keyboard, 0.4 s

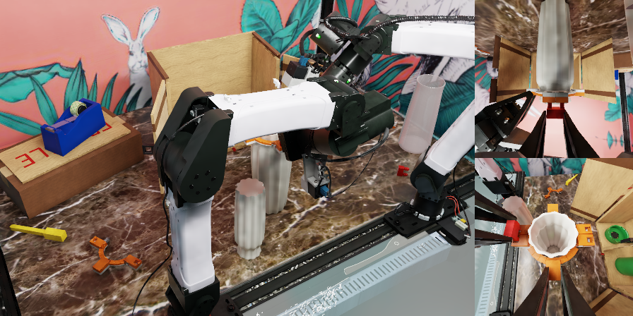R 129 581 863, -65 69 -30, -42 0 91, 19. L 99 557 777, -35 52 78, -91 1 -42, 25. Camera 797, 0 62 78, 100 0 0

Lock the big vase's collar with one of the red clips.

R> a1 x12 L> d9 f10 w4 x11
